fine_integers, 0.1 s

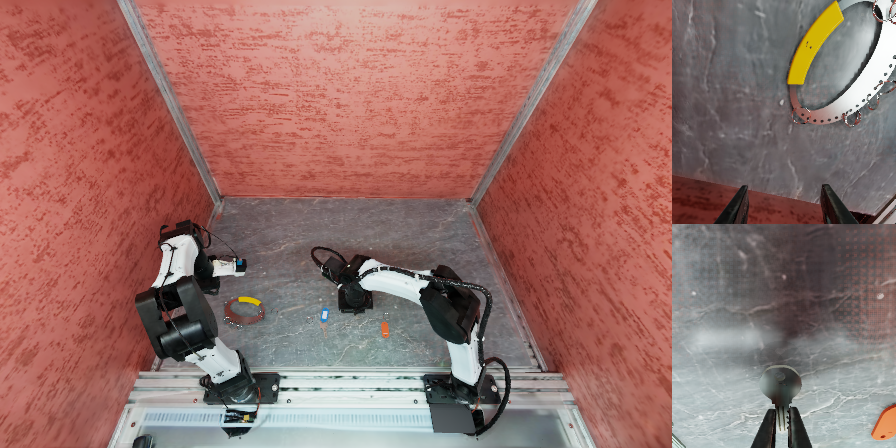R 214 -15 36, -5 -5 -100, 2 -100 5, 7. L 262 427 112, -1 0 -100, -96 -29 1, 45. Camera -122 55 895, 63 -1 -78, 0 -100 1
21401,-1544,3624,30894,220,-707,680,26192,42724,11157,25221,-18612,-151,4458

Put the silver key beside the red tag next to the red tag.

19681,-3486,5002,31341,-14,-155,110,26166,42711,11150,25215,-18605,-157,4502
